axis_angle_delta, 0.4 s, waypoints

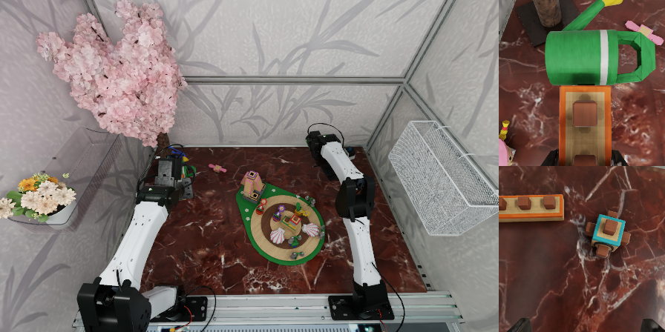R 510 -322 85, 14 -61 -78, -97 -23 1, 75. L 337 305 211, 64 12 -76, 20 -98 1, 31. Camera -128 68 882, 64 -1 -77, -1 -100 0

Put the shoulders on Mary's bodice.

right position: -0.9 -6.0 -3.6; rotation: -0.49 -0.09 -0.87 13.0; gripper: 7.6
left gripper: 0.0
